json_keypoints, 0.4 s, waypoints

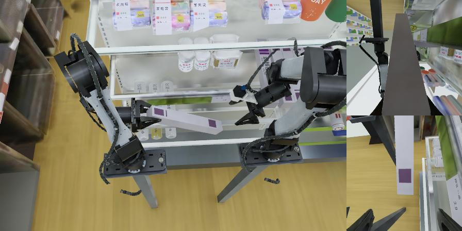R 151 -135 293, -11 74 -66, 99 3 -13, 87. L 147 145 329, 2 -98 -17, 100 3 -3, 39. Camera -256 122 1132, 44 -4 -90, -8 -100 0
{"right": {"points": [164.3, -223.6, 371.9, 97.8, -136.3, 299.7, 203.6, -132.8, 285.4]}, "left": {"points": [144.3, 262.8, 350.3, 176.5, 145.4, 328.6, 117.1, 143.8, 330.3]}}

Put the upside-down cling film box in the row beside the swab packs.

{"right": {"points": [158.1, -222.8, 372.6, 89.2, -133.9, 304.9, 194.2, -130.4, 286.5]}, "left": {"points": [142.8, 260.4, 361.7, 158.0, 141.8, 347.7, 138.3, 140.6, 350.7]}}
